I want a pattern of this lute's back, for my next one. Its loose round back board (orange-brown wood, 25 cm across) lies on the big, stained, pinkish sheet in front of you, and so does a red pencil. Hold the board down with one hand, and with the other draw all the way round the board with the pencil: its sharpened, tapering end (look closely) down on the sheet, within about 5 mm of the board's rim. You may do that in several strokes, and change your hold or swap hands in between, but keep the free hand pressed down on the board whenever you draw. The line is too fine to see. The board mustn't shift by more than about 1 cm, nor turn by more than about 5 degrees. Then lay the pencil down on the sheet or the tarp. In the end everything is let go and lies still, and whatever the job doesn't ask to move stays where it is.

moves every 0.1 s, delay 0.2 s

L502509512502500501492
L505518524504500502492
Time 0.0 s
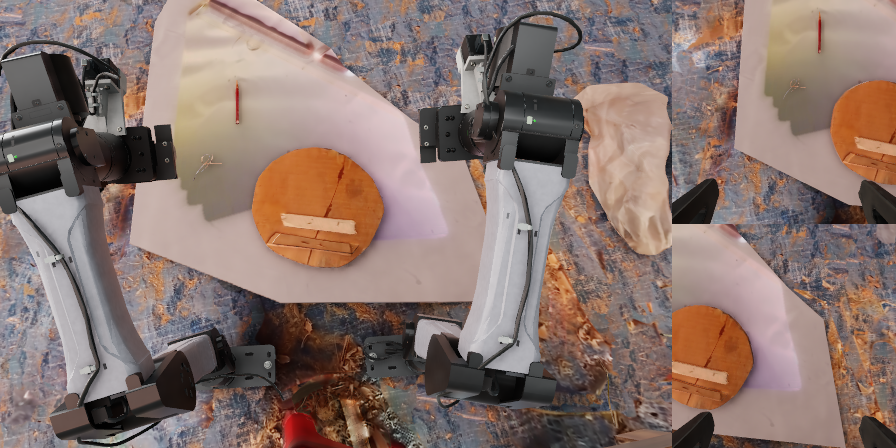C572 R541657330497589545600498509092 L429657323498589545600498508091

L506524534506500502495
L503513529508499502500
L500509533510498503492
L501511537511498503492
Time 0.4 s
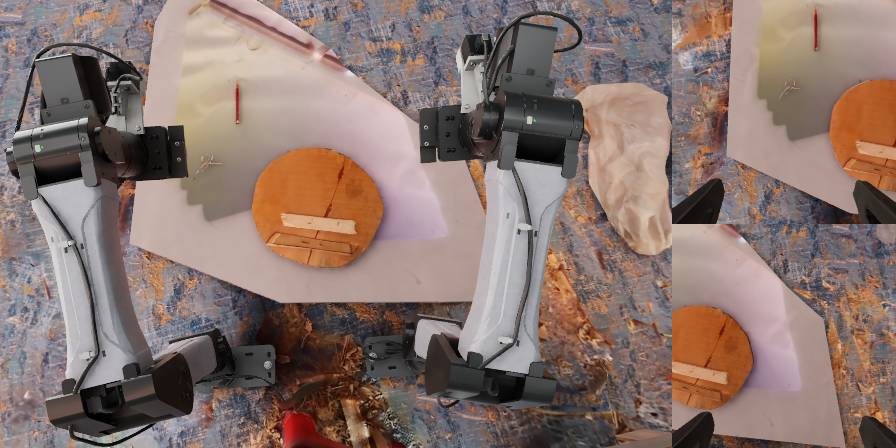C572 R541657330497589545600498509092 L432665329499589546600499505083

L505518542511499503495
L502512534509498503500
L501512536510498503492
L501512539511498503492
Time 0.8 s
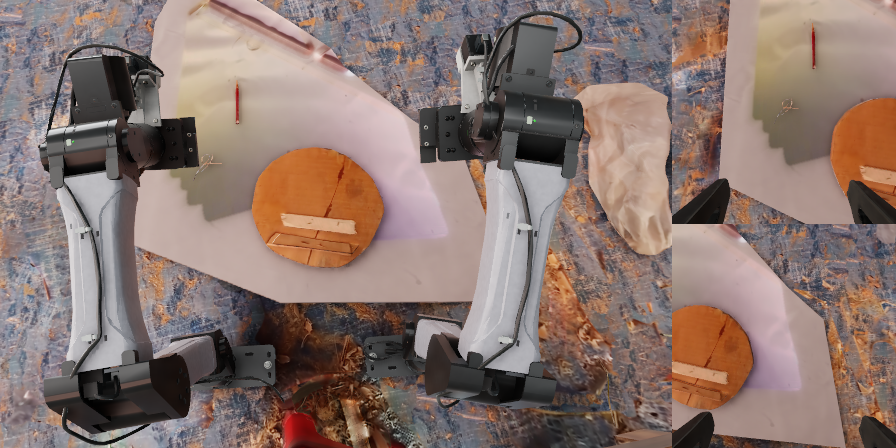C572 R541657330497589545600498509092 L434672337497586551600500505075

L504519543511498502495
L502513535509498502500
L502512536510498502492
L502510539512498502492
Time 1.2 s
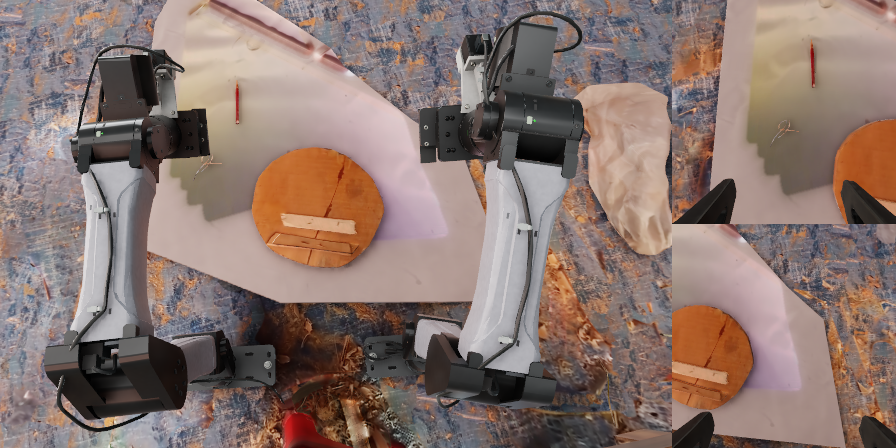C572 R541657330497589545600498509092 L436679346496583555600502505067

L505517544512499502495
L504513535509498501500
L503511536510498501491
L503510538512498501492
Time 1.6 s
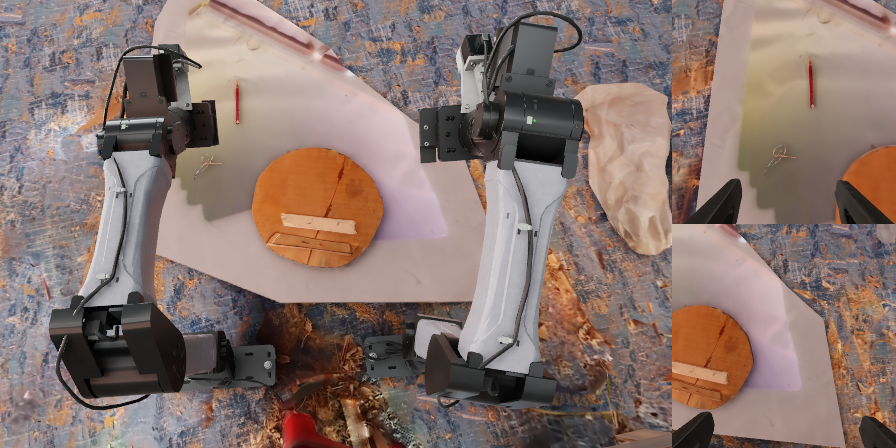C572 R541657330497589545600498509092 L438686355495580559600503505059

L505516543513499501500
L504514533510499501500
L505512535510499501492
L505509539512499501492
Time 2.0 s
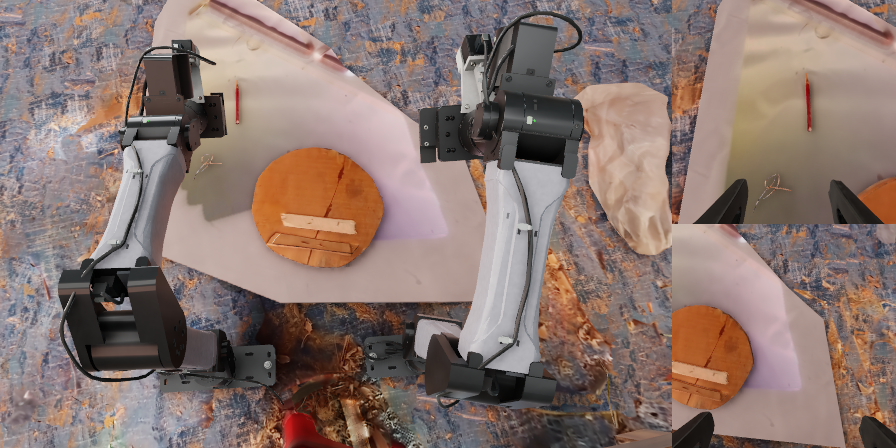C572 R541657330497589545600498509092 L440693364495577564600503505052

L506514545513499501495
L505511534510499500500
L505511533511498500500
L505510536512498500500
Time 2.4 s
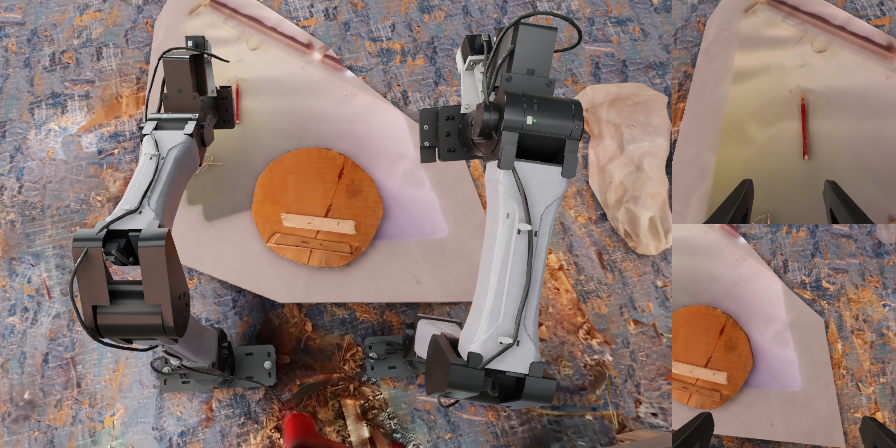C572 R541657330497589545600498509092 L442699373495573568600503504046

L507516543513499500500
L505514533510499500500
L505511533511499499500
L505507537514499499500
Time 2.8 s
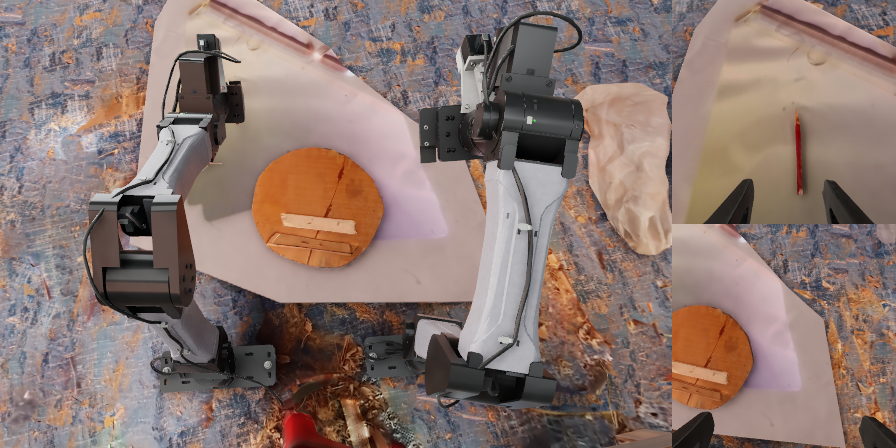C572 R541657330497589545600498509092 L444708381495569572600503505046

L506512540514499499500
L506509534512499499500
L505503528512499499500
L503495525514499499500
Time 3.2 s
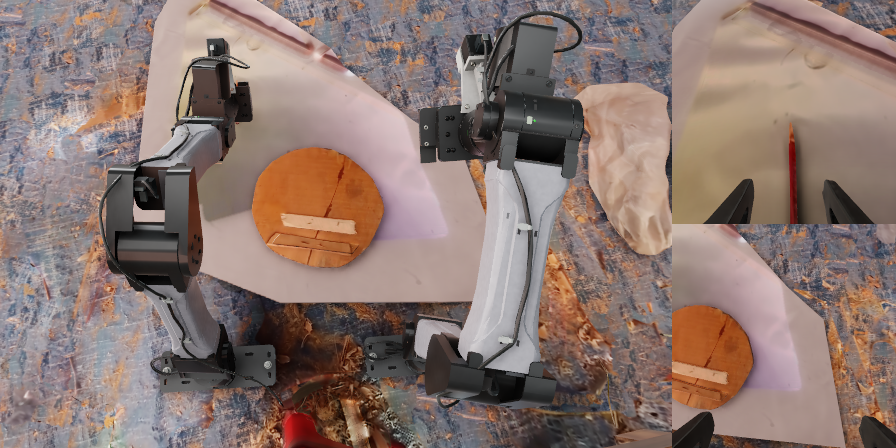C572 R541657330497589545600498509092 L445718387495567574600502504046

L502496522514499499500
L502503518511499499500
L502507513509499499500
L502508509507499499500
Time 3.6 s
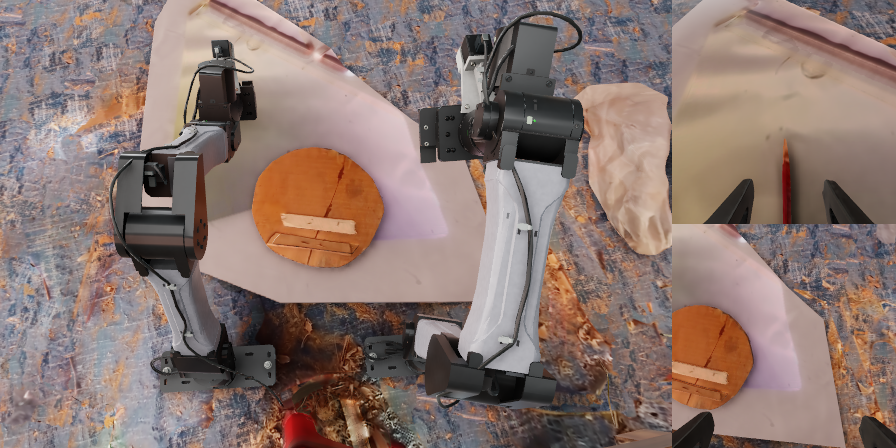C572 R541657330497589545600498509092 L445719392496559580600501505046

L502507507506499499500
L502505507506499499500
L502506507505499499500
L502507506505500499500
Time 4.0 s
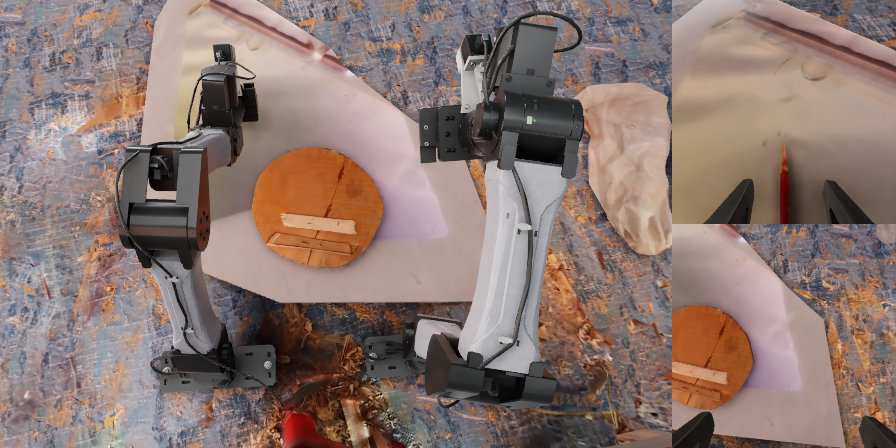C572 R541657330497589545600498509092 L446721393496557582600500505046

L502506505504500500500
L502503504504500500500
L502501504503500500500
L502500504503500500500
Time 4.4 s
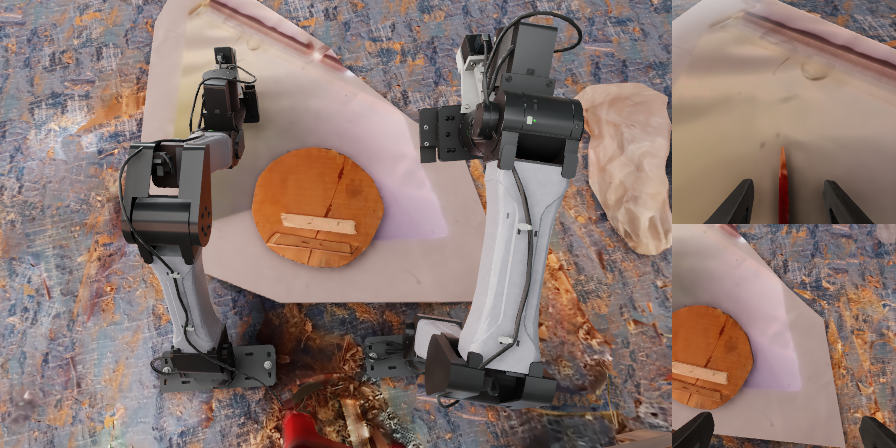C572 R541657330497589545600498509092 L446723393496556583600500505046

L502501503
L502501503
L502501502
L502501501
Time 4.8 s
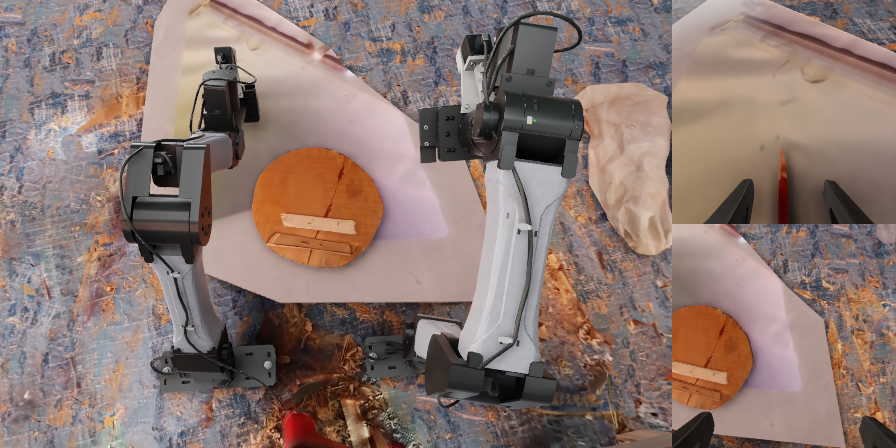C572 R541657330497589545600498509092 L446723394496555584600500505046

hold
hold
hold
hold
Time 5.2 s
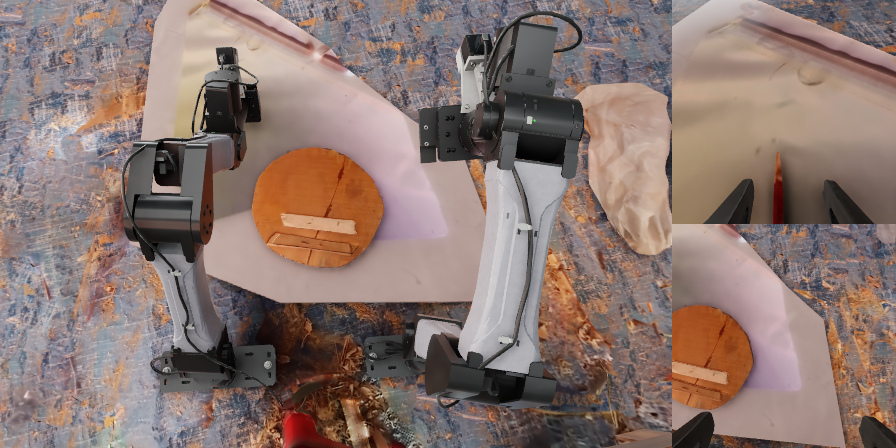C572 R541657330497589545600498509092 L446723394496553584600500504046

hold
L499504498
L498506497499499499500
L497508496
L496507497
L497507498500499500491
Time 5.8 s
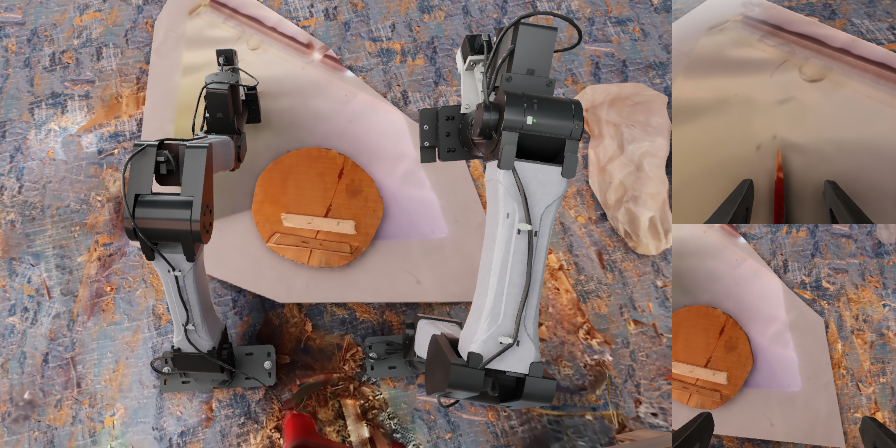C572 R541657330497589545600498509092 L446725393496554584600499505046

L497507500500499500491
L497507501501499500495
L497506501
L497509500
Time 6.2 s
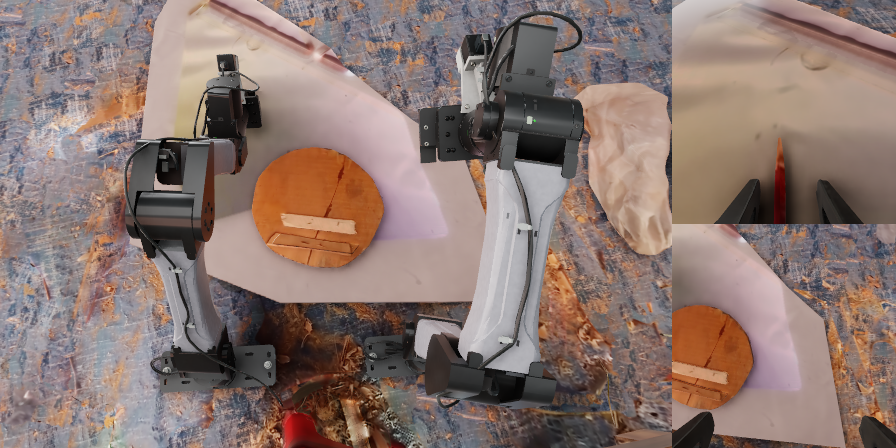C572 R541657330497589545600498509092 L446727393496554584600499506038

L497512498
L498515496497500500500
L500500500500500500500
L500500500500500500500
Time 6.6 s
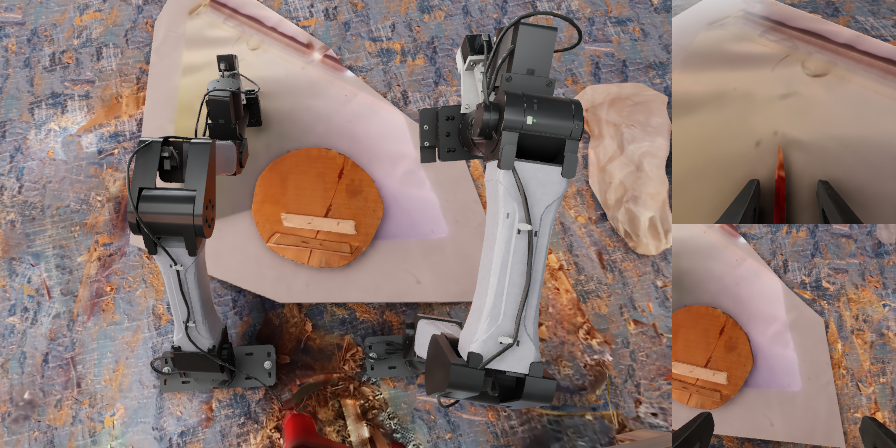C572 R541657330497589545600498509092 L446727394495551586600499506038

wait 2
L500501500
L500502500
L500502500500500500463
L500502500500500500463
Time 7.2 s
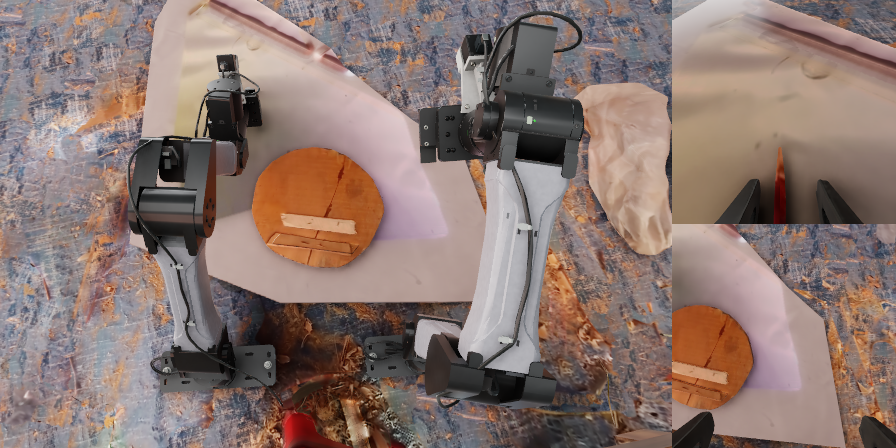C572 R541657330497589545600498509092 L446727394495551586600499506038

L500502499499500500485
L500502499
L500502499
L500502499
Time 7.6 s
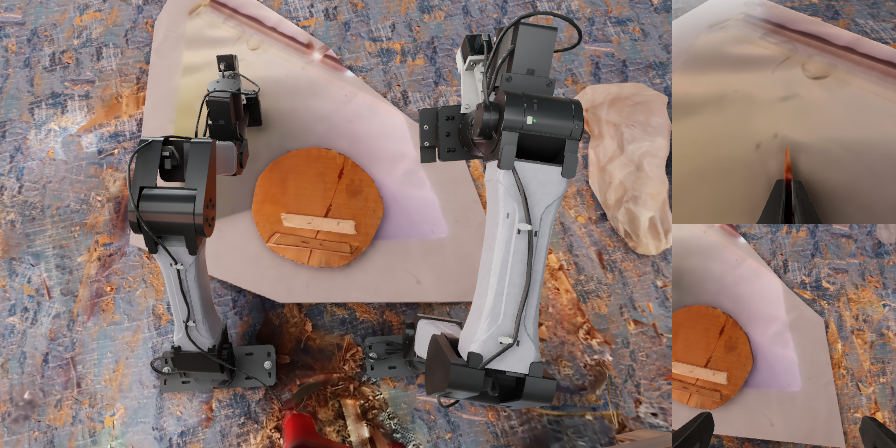C572 R541657330497589545600498509092 L446727395495551586600499506005

L500502499
L500502499
L500502499
hold
L500502499
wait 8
R493507500498500503491 L500486499
R486515500495501505491 L500471499
R487515500496501505500 L500470499
R483516502496502507491 L501456499498501494496
R482516503495503508491 L503441502498501487496
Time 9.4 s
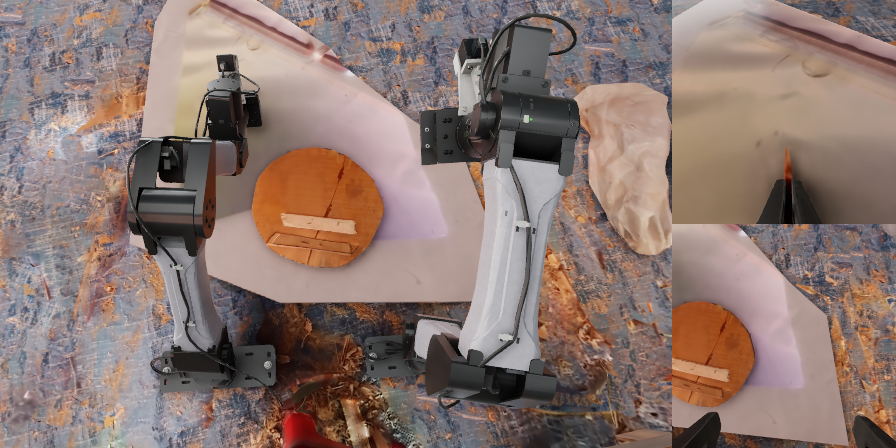C572 R539662329496591541600501509081 L446727393495555583600500506005

R482513503496503508500 L503438504500501487496
R480515503495503509491 L510437495501501484496
R479517503495503510491 L515446481499501481496
R481515503495503509495 L514458480498501483496
